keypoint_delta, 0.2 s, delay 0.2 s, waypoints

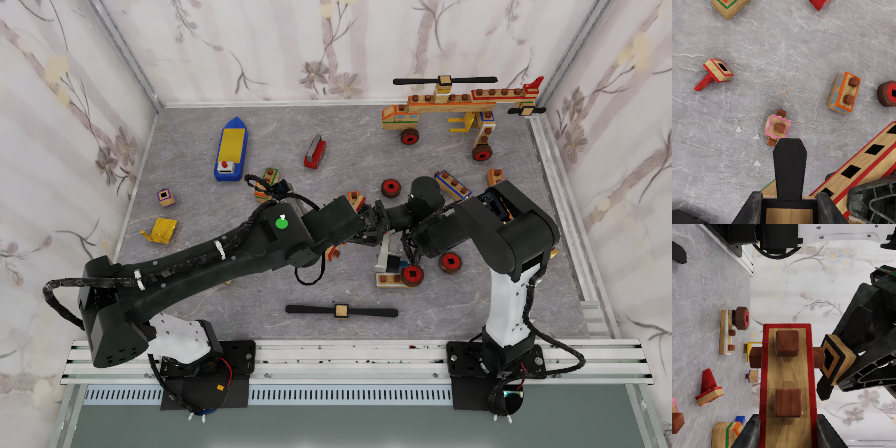R 1 740 367, -96 1 -27, 0 -100 -2, 31. L -64 693 348, -1 82 57, 88 -27 40, 30. Camera 879, -2 88 47, 100 2 0

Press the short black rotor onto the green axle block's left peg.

R500500500500468500500531501 L503502501471510485524493509
